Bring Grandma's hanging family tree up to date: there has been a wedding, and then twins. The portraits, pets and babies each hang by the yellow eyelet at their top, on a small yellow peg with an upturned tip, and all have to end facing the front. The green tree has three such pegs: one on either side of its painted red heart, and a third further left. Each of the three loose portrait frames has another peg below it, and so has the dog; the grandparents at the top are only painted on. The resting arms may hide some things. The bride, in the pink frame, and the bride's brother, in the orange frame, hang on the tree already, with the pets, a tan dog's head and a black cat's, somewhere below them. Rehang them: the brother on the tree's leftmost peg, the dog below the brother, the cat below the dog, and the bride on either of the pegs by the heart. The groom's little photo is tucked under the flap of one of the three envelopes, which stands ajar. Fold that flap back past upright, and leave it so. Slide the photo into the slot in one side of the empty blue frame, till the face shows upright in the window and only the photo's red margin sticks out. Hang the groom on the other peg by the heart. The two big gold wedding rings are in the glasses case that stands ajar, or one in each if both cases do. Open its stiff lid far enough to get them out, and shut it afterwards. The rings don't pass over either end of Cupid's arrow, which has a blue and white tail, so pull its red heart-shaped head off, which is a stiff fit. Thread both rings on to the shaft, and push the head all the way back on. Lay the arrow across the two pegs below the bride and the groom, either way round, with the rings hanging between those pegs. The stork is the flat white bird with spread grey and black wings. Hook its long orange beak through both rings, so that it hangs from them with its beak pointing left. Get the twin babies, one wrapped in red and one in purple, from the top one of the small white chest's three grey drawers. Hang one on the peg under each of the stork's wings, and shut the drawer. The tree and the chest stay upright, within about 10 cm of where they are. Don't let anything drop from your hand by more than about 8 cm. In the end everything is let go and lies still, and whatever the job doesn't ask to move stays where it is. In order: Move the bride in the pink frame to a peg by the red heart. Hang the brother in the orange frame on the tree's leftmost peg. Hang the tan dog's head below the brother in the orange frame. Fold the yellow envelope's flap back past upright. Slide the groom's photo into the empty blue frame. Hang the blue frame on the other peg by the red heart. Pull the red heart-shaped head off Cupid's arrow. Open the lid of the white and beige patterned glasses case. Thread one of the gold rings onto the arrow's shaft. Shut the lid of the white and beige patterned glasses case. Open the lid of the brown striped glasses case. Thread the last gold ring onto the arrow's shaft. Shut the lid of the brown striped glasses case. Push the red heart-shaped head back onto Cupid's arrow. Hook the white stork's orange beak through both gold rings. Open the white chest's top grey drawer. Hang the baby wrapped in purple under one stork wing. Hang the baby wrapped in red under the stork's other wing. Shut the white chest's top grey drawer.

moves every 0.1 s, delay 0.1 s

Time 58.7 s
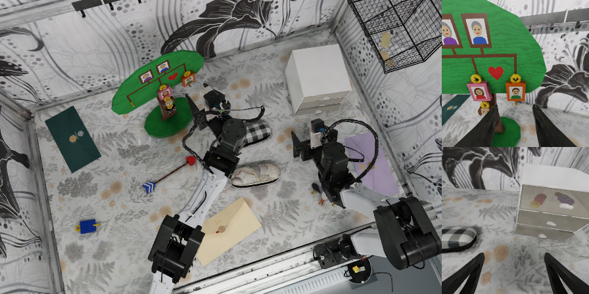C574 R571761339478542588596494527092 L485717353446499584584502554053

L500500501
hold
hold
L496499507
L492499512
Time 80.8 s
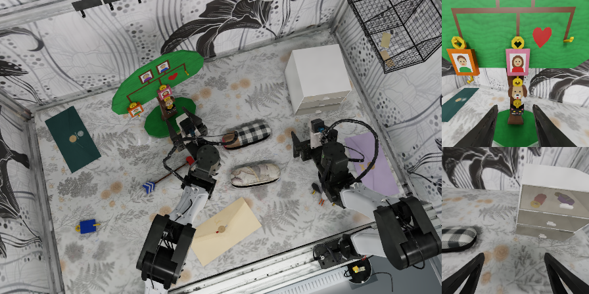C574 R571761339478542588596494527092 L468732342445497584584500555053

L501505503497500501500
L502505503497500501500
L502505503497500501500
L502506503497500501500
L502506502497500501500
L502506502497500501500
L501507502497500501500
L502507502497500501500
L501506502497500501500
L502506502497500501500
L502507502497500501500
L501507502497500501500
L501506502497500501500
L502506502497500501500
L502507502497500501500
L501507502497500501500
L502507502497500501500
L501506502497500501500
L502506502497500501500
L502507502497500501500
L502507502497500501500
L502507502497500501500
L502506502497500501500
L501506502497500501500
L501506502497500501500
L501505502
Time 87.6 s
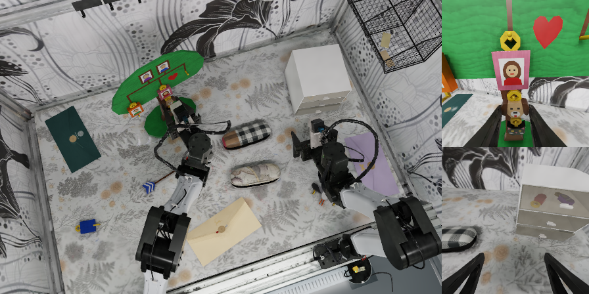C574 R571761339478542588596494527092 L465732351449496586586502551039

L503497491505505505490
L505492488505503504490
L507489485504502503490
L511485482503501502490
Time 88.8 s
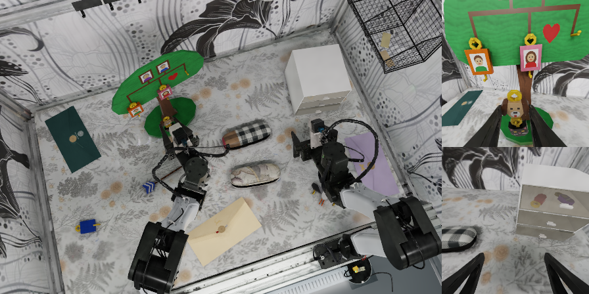C574 R571761339478542588596494527092 L462734334449497586586507551039

L471493479500493496490
L474494483500494496490
L479494492501495497490
L484494498501497498490
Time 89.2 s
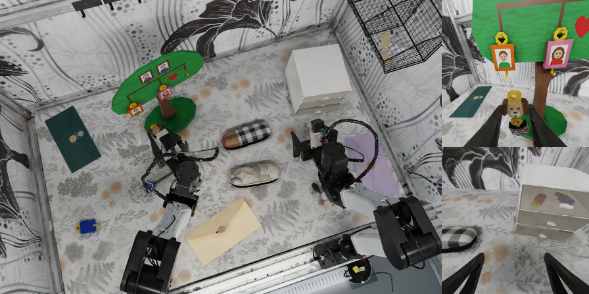C574 R571761339478542588596494527092 L454734330444500583583506556039

L488493501
L490492503
L494490503503500498490
L496491505503500498490
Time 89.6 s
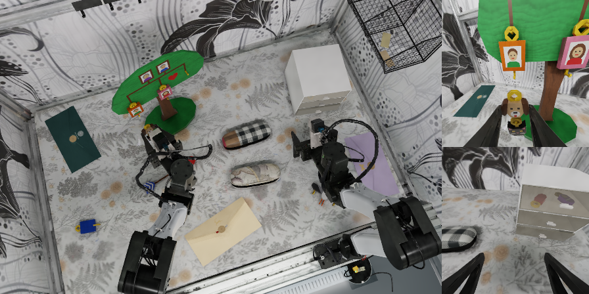C574 R571761339478542588596494527092 L450734330441502581581506558039

L497493506
L496494507
L495496507
L496498504
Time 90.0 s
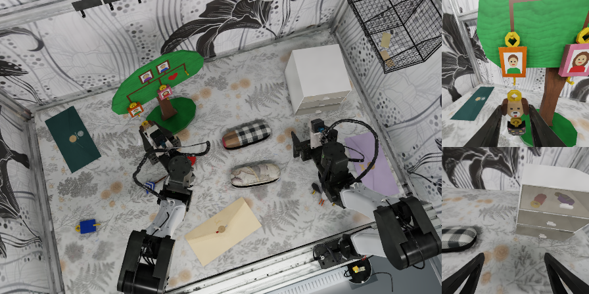C574 R571761339478542588596494527092 L449733332441501581581505559039

L498497502
L500497501
L501496501
L500496500
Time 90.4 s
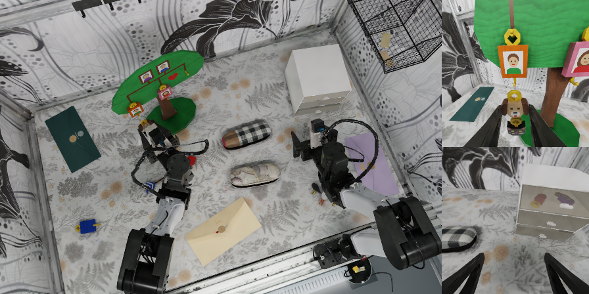C574 R571761339478542588596494527092 L448733333441501581581505559039

L500496500
L500496500
L500496500
L500496500
L500496500
L500496500
L500497500
L500497499
L500498499
L500498499
L500498499
L500497499
L500498499
L500498499
L500498499
L500498499
L500498499
L500498499
L500498499
L500498499
L498498502
L496498504
L496498504
L495498506
L495499507
L497500507
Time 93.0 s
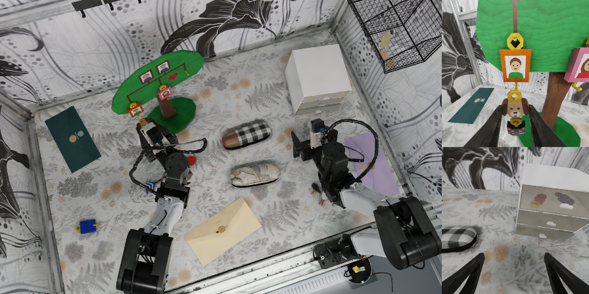C574 R571761339478542588596494527092 L447732334441501581581503559039

L498503505
L500505504
L500506503
L500506503
L500505503
L500505503
L500505503
L500505503
L500505503
L500505502
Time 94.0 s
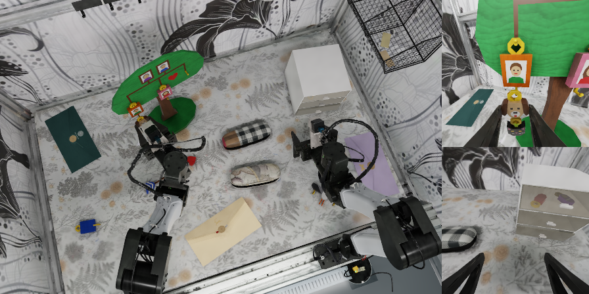C574 R571761339478542588596494527092 L446731335441500581581502559039

L500504501
L500502500
L500502500
hold
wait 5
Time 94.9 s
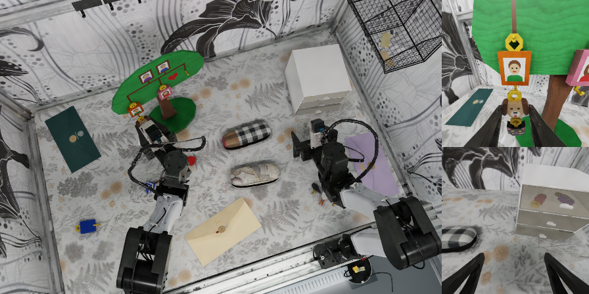C574 R571761339478542588596494527092 L446732335441500581581503559039

hold
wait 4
L499500501500501501490
L498500502
L497500503500502501490
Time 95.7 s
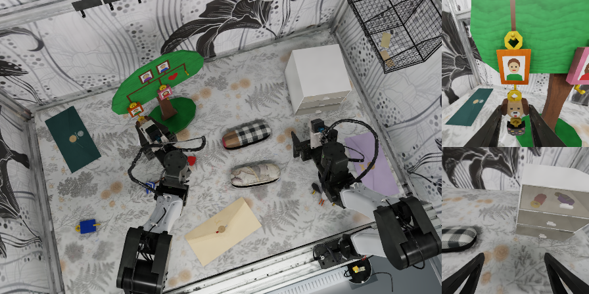C574 R571761339478542588596494527092 L446732335442501581581503558039

L497499503500503501490
L498497503500503501490
L499497504500503501490
L500497502
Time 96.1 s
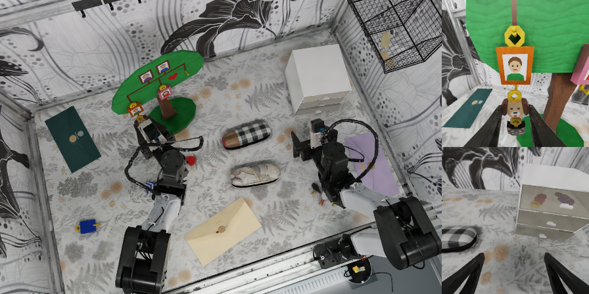C574 R571761339478542588596494527092 L445733336443502582582504557039

L501497502
L501497501
L500497500
L500497500
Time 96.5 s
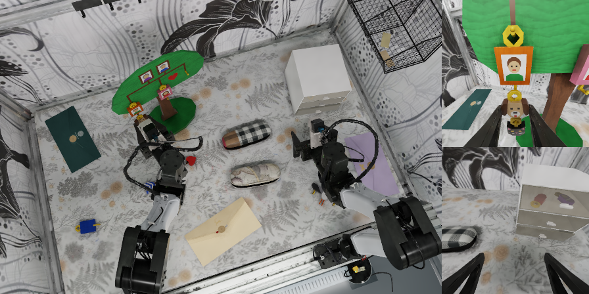C574 R571761339478542588596494527092 L445733337444502583583504556039

L500497500
L500497500
L500497500
L500497500
L500497500
L500497500
L500497500
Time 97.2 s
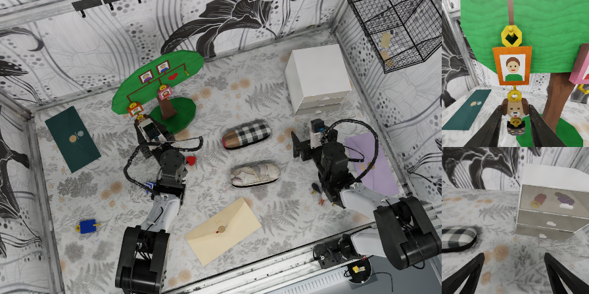C574 R571761339478542588596494527092 L445733337445502583583505555039

L500497500
L500498500
L500498500
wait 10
L499499501501501500490
L498499502501502500490
L498499503500503500490
L498499503500503500490
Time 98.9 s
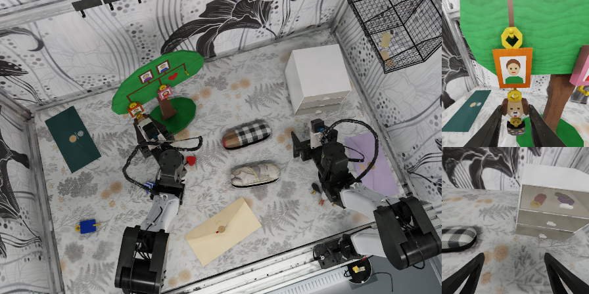C574 R571761339478542588596494527092 L445733337445501584584505555039

L500499502
hold
hold
hold
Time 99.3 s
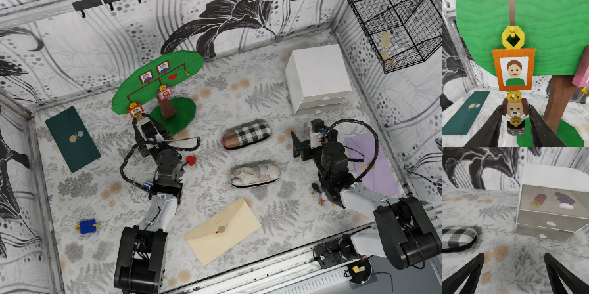C574 R571761339478542588596494527092 L444733338447501585585505553039

hold
hold
hold
R497496491500497497460 L500501500
